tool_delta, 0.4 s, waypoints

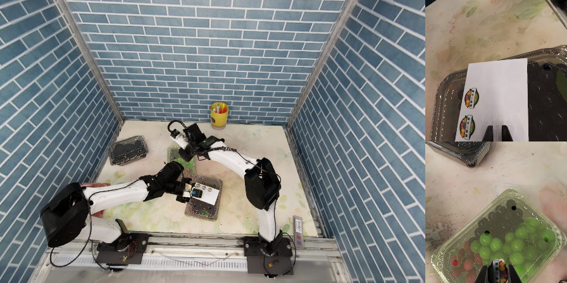R -131 697 507, -57 73 38, 54 -2 84, 16. L -40 755 319, 78 63 6, -23 36 -90, 7. Camera 866, 2 77 64, 100 -3 0

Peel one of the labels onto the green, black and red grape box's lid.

R484507542498494503496 L486511503496495496499
